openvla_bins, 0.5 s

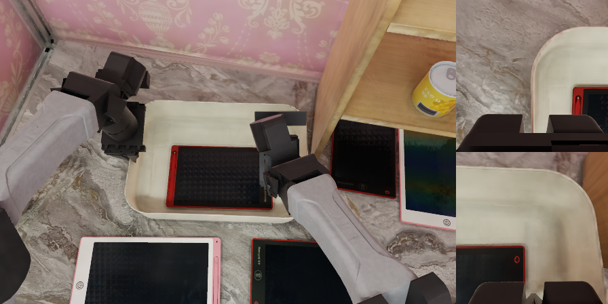R 105 49 807, 9 -16 98, 100 0 -9, 0. L -196 14 777, 0 20 98, 100 4 -1, 3. Camera 775, 1 -42 -91

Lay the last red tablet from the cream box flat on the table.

122 137 135 122 128 129 0 128 128 128 128 128 128 0
